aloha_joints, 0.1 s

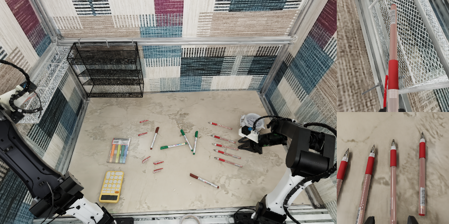R joints -22 107 65 -53 -48 -99, 326 -306 63, 21 71 -67, 96 -29 0, 31. L joints 48 94 136 -82 9 78, 271 556 436, 61 46 -65, -31 -62 -72, 12. Camera -113 56 880, 63 -1 -78, -3 -100 -1
[0.836, 1.646, 2.375, -1.434, 0.155, 1.365, 0.13, -0.381, 1.867, 1.133, -0.930, -0.840, -1.722, 0.33]

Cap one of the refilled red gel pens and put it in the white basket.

[0.756, 1.669, 2.342, -1.410, 0.074, 1.326, 0.00, -0.381, 1.867, 1.133, -0.930, -0.840, -1.722, 0.34]
